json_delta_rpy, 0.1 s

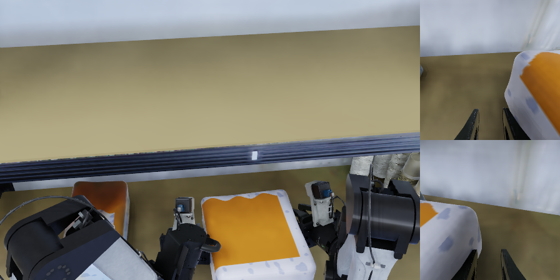R 355 -280 105, 92 35 -18, 35 -94 -5, 28. L 339 -37 96, 93 -23 -29, -21 -97 8, 28. Camera -351 -3 868, 79 -9 -61, -12 -99 -1

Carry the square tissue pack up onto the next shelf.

{"right": {"position": {"x": -8.1, "y": 7.9, "z": 7.3}, "rotation": {"roll": 0.2, "pitch": 0.1, "yaw": 0.2}, "grip": 0.30}, "left": {"position": {"x": -7.2, "y": 9.1, "z": 6.6}, "grip": 0.26}}
